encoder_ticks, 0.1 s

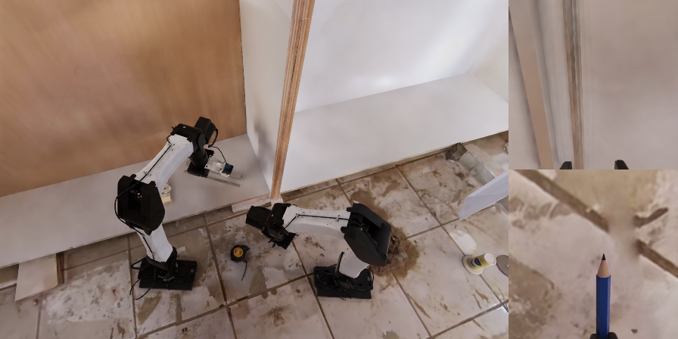R joints 67 94 57 -57 10 102, 125 -84 59, 14 -11 -98, -57 -82 1, 6. L joints -18 100 90 -73 1 86, 329 200 170, 11 -4 -99, -96 25 -12, 27. Camera -184 4 992, 54 1 -84, 4 -100 1
2814,3112,2699,1405,2157,3212,6,1842,3185,3075,1213,2055,3030,27

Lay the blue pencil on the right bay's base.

2790,3087,2689,1397,2158,3193,0,1842,3185,3075,1213,2055,3030,28
